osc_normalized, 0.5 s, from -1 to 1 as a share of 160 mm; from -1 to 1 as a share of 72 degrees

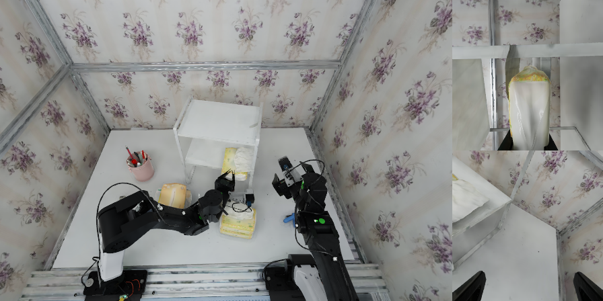R 297 -297 240, 95 4 -32, 20 -86 47, 93. L 329 -97 177, 92 -40 -3, -2 3 -100, 21. Camera -133 -61 870, 64 -2 -77, -2 -100 1

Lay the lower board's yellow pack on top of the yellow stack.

[0.000, 0.000, 0.000, 0.000, 0.000, 0.000, -0.99, -0.568, 0.231, 0.055, 0.006, 0.000, -0.113, 0.68]
